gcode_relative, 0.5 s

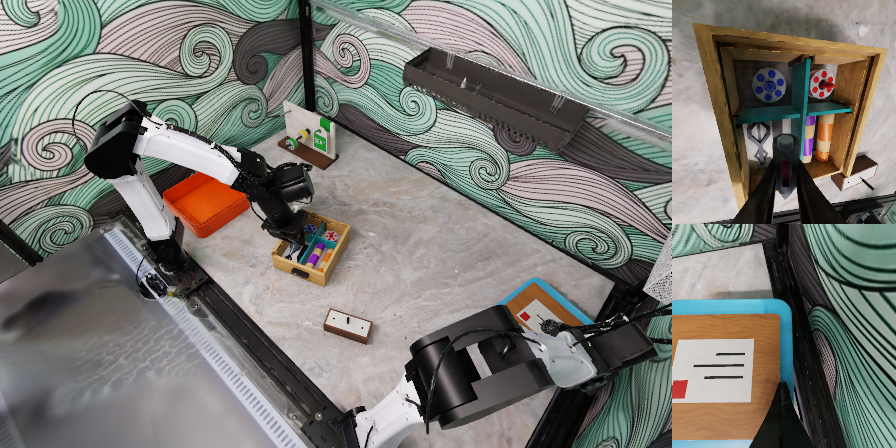R 426 -523 83, 60 -13 -79, -21 -98 -1, 0. L 243 101 75, 20 -23 -95, 32 -90 28, 22. Camera -96 -360 821, 46 44 -77, 69 -72 0

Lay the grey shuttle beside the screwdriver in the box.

T1 G91 G1 X7.0 Y-5.2 Z-1.3 A0.1 B0.1 C-0.1 S0.0
T2 G91 G1 X0.0 Y0.0 Z0.0 A0.0 B0.0 C0.0 S11.2
